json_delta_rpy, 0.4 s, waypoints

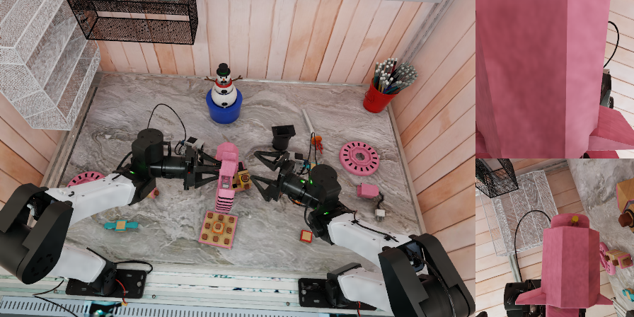R 280 -78 175, 52 85 -11, -31 6 -95, 85. L 261 19 184, 7 -99 -16, 34 -12 93, 31. Camera -91 -30 853, 50 1 -86, 4 -100 2

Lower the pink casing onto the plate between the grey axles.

{"right": {"position": {"x": -0.2, "y": -0.1, "z": 7.5}, "rotation": {"roll": 0.3, "pitch": -1.5, "yaw": 0.5}, "grip": 0.94}, "left": {"position": {"x": 1.4, "y": -2.0, "z": 19.5}, "rotation": {"roll": -3.0, "pitch": -3.7, "yaw": 0.5}, "grip": 0.20}}
